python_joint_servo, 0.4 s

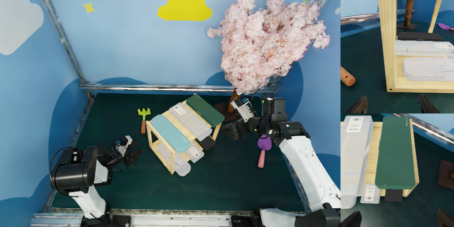R joints 7 72 72 -45 -27 -24, 335 -206 275, 60 49 -64, 63 -78 -1, 91. L joints 8 99 14 67 57 12, 315 205 93, 62 -76 -17, -77 -64 5, 55. Camera -129 56 877, 64 -1 -77, 1 -100 1
right.servo_j([0.129, 1.260, 1.248, -0.783, -0.469, -0.413])
right.gripper.move(0.091)
left.servo_j([0.140, 1.728, 0.243, 1.164, 0.997, 0.217])
left.gripper.move(0.055)

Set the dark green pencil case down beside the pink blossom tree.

right.servo_j([0.135, 1.264, 1.270, -0.794, -0.487, -0.424])
left.servo_j([0.145, 1.738, 0.252, 1.191, 1.011, 0.219])
left.gripper.move(0.054)
